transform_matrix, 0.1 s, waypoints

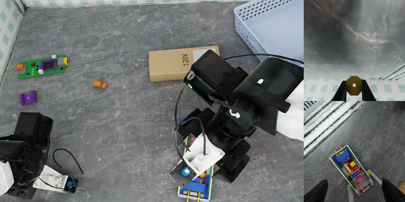R 167 -29 163, -15 35 -92, 66 73 17, 87. L 141 383 47, 6 50 -86, -99 13 1, 23. Camera -1 5 713, 47 11 -88, 6 -99 -9
right matrix: -0.736 0.660 -0.151 0.167 0.584 0.732 0.351 -0.029 0.342 0.170 -0.924 0.163; gripper: 0.087
left matrix: -0.115 -0.991 0.061 0.141 -0.855 0.130 0.502 0.383 -0.506 0.006 -0.863 0.047; gripper: 0.023

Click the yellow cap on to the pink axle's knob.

right matrix: -0.893 0.440 -0.095 0.148 0.423 0.893 0.155 -0.030 0.153 0.098 -0.983 0.149; gripper: 0.088
left matrix: -0.109 -0.991 0.071 0.140 -0.856 0.130 0.500 0.383 -0.505 -0.006 -0.863 0.047; gripper: 0.017
